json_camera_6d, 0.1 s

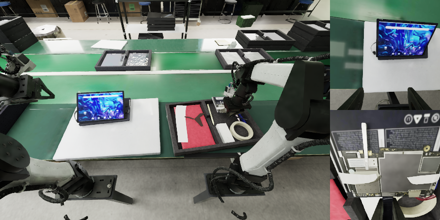R 315 21 635, 1 62 78, 100 -2 1, 12. L -422 -44 448, 10 21 97, 98 -17 -6, 60. Camera 588, 0 -62 -78
{"right": {"position": [0.315, 0.021, 0.635], "rotation": [-0.018, -0.781, 0.624, 1.000, -0.018, 0.006], "gripper": 0.012}, "left": {"position": [-0.422, -0.044, 0.448], "rotation": [-0.156, -0.963, 0.221, 0.983, -0.173, -0.060], "gripper": 0.060}}

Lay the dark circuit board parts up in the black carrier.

{"right": {"position": [0.315, 0.027, 0.636], "rotation": [-0.033, -0.782, 0.623, 0.999, -0.029, 0.016], "gripper": 0.000}, "left": {"position": [-0.422, -0.044, 0.449], "rotation": [-0.156, -0.963, 0.221, 0.983, -0.173, -0.061], "gripper": 0.060}}
